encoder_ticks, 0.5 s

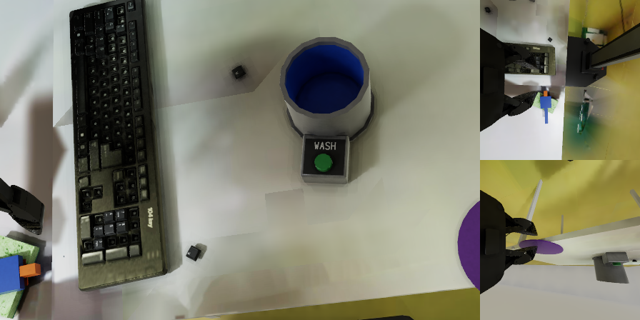R joints 48 -33 23 -101 37 35 -41, 160 -388 1, 84 -34 -42, 39 -16 91, 28. L joints -57 57 -76 -99 -18 -45 -84, 303 224 144, -25 0 -97, -3 100 0, 60. Camera 117 -222 849, 31 18 -93, -9 -97 -22
2599,1674,2306,896,2466,2444,1578,28,1399,2695,1182,917,1844,1536,1087,60

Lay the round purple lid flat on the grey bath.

2593,1672,2304,898,2464,2442,1580,13,1399,2695,1182,917,1844,1536,1087,60
